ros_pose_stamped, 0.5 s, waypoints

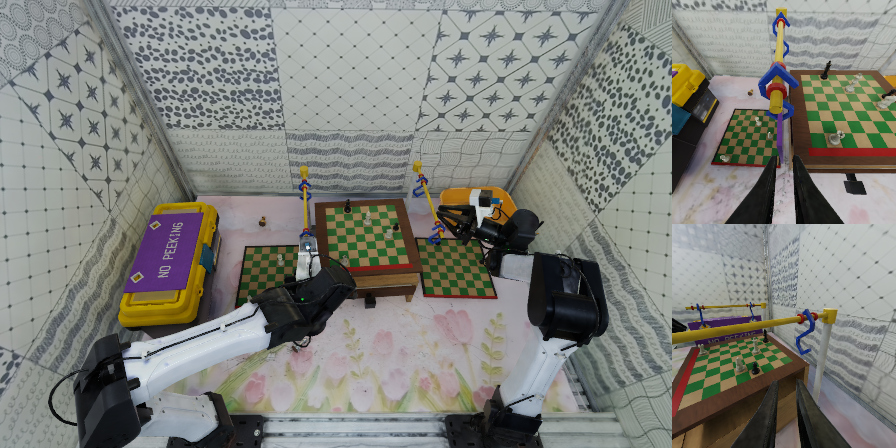R 467 -235 232, 48 88 5, 88 -48 0, 17. L 291 101 233, 86 6 -50, 6 -100 -1, 15. Camera -99 49 879, 63 -1 -78, 0 -100 1
right_pose: {position: {x: 0.4671, y: -0.2349, z: 0.2319}, orientation: {x: -0.592, y: -0.352, z: -0.623, w: 0.371}}
right_gripper: {position: 0.0168}
left_pose: {position: {x: 0.2909, y: 0.1006, z: 0.2331}, orientation: {x: -0.866, y: -0.022, z: -0.499, w: 0.020}}
left_gripper: {position: 0.0151}

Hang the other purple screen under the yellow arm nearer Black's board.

right_pose: {position: {x: 0.4672, y: -0.2346, z: 0.2318}, orientation: {x: -0.593, y: -0.351, z: -0.622, w: 0.371}}
right_gripper: {position: 0.0178}
left_pose: {position: {x: 0.2902, y: 0.1051, z: 0.2394}, orientation: {x: -0.862, y: -0.030, z: -0.506, w: 0.019}}
left_gripper: {position: 0.0154}
